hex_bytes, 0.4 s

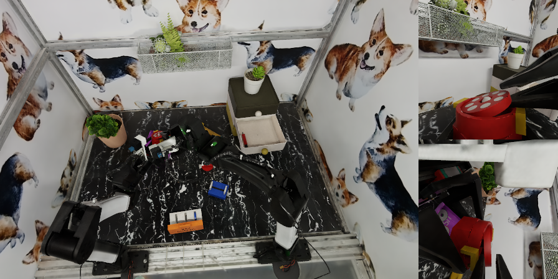R -171 668 473, -77 41 49, -18 -87 45, 12. L -197 708 477, 51 -19 84, 84 -11 -53, 56. Camera 954, -1 83 56, 100 1 0

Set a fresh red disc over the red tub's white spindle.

80C7F86B38187EC7F5DFC80A80080280D80B8018B3
